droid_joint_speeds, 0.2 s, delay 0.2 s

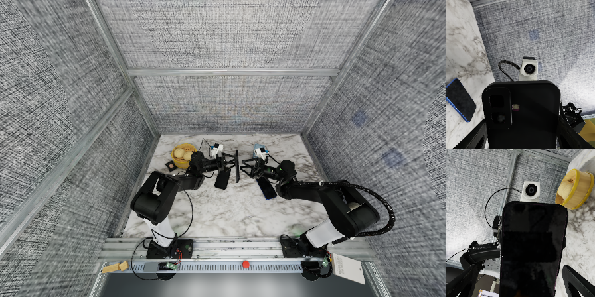R joints 21 95 34 69 -52 82, 311 -36 219, 27 96 7, 26 0 -97, 93. L joints -23 104 46 62 57 -82, 340 5 212, 18 -98 4, -19 0 98, 74. Camera -60 64 795, 64 0 -77, -1 -100 0

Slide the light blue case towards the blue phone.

[-0.23, -0.20, 0.23, -1.42, 0.74, -0.95, 0.00, -0.05, -0.51, 0.14, -1.75, -0.63, 0.91, 0.45]
